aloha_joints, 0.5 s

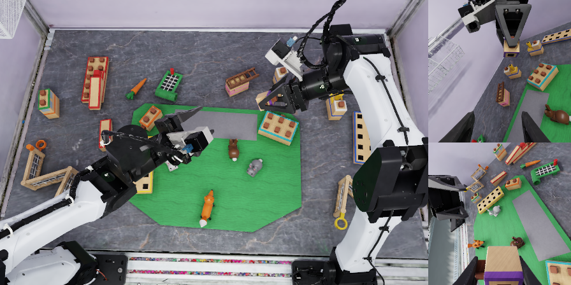R joints 5 115 106 -83 -59 -49, 364 -122 218, -8 86 -50, 77 -27 -58, 42. L joints -39 75 37 28 8 41, 310 18 218, 66 -73 -19, -66 -43 -62, 54. Camera -1 -28 863, 38 3 -93, 3 -100 -2
[-0.684, 1.318, 0.639, 0.494, 0.147, 0.724, 0.58, 0.091, 1.999, 1.857, -1.449, -1.036, -0.859, 0.45]

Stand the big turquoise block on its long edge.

[-0.762, 1.640, 0.833, 0.761, 0.221, 0.790, 0.57, 0.088, 1.972, 1.851, -1.433, -1.098, -0.862, 0.00]
